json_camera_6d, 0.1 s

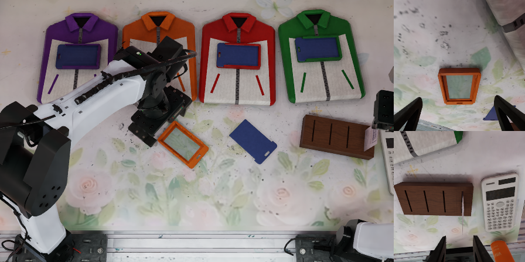R 388 -12 778, 1 30 95, 98 18 -7, 33. L -68 -9 858, 17 42 89, 64 -73 23, 89. Camera 872, -1 -30 -95
{"right": {"position": [0.388, -0.012, 0.778], "rotation": [0.197, -0.935, 0.294, 0.980, 0.185, -0.069], "gripper": 0.033}, "left": {"position": [-0.068, -0.009, 0.858], "rotation": [-0.749, -0.534, 0.394, 0.642, -0.732, 0.229], "gripper": 0.089}}

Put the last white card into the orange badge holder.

{"right": {"position": [0.388, -0.008, 0.787], "rotation": [0.191, -0.937, 0.294, 0.982, 0.181, -0.063], "gripper": 0.032}, "left": {"position": [-0.068, -0.007, 0.871], "rotation": [-0.744, -0.539, 0.396, 0.647, -0.729, 0.223], "gripper": 0.090}}
